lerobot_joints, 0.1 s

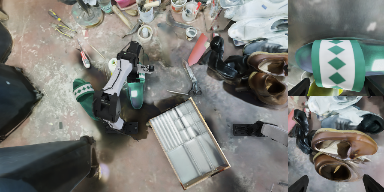R joints -12 77 100 -84 -5 -12, 281 -421 314, 47 1 -88, 2 -100 0, 92. L joints -15 105 79 -64 1 72, 323 294 83, 0 0 -100, -100 -4 0, 91. Camera 71 157 1011, 12 9 -99, 1 -100 -9
{"right_j1.pos": -12.1, "right_j2.pos": 77.4, "right_j3.pos": 99.6, "right_j4.pos": -83.9, "right_j5.pos": -5.3, "right_j6.pos": -11.8, "right_grip.pos": 100, "left_j1.pos": -15.2, "left_j2.pos": 104.9, "left_j3.pos": 79.5, "left_j4.pos": -64.2, "left_j5.pos": 0.8, "left_j6.pos": 72.2, "left_grip.pos": 99}

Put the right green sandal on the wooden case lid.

{"right_j1.pos": -12.1, "right_j2.pos": 77.4, "right_j3.pos": 99.6, "right_j4.pos": -83.9, "right_j5.pos": -5.3, "right_j6.pos": -11.8, "right_grip.pos": 100, "left_j1.pos": -15.0, "left_j2.pos": 106.9, "left_j3.pos": 76.6, "left_j4.pos": -59.4, "left_j5.pos": 0.9, "left_j6.pos": 71.7, "left_grip.pos": 100}
